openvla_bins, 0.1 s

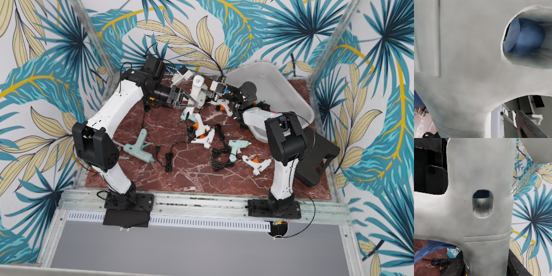R -29 -216 823, -93 -32 -15, 35 -91 -21, 40. L -45 -117 770, 94 34 10, 9 4 -99, 60. Camera 951, 0 -48 -88

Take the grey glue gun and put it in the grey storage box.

130 129 129 127 129 130 0 126 128 128 128 127 128 166
